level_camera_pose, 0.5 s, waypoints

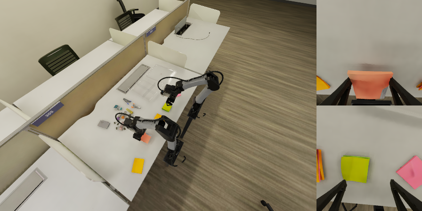R 106 948 656, -23 97 11, 40 -1 92, 93. L -143 964 326, 2 100 0, 42 -1 91, 74. Camera 1016, 0 84 54, 100 0 0
R526737414477597511540499592093 L464741332502600500542499591074

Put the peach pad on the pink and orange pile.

R547736445495600500474499596093 L488737368500600500547500588062
